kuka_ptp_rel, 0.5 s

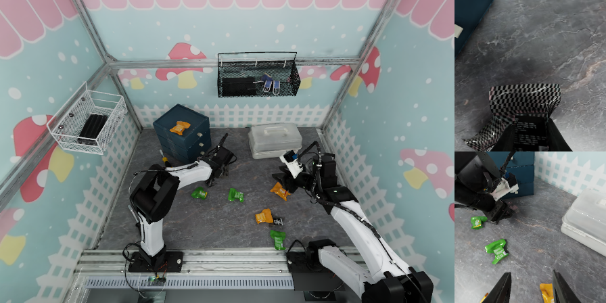R joints 9 53 41 -23 -32 -20, 278 -173 214, 61 62 -49, 71 -71 -1, 44. L joints -38 109 71 -23 -18 -28, 389 73 55, 55 -2 -84, -7 -100 -2, 30. Camera -136 30 859, 63 0 -78, 0 -100 0

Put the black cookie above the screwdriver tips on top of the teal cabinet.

R: GRIP(44.4)
L: PTP_REL {A1 -0.06, A2 0.17, A3 0.31, A4 -0.20, A5 -0.25, A6 0.00}
L: GRIP(0.0)
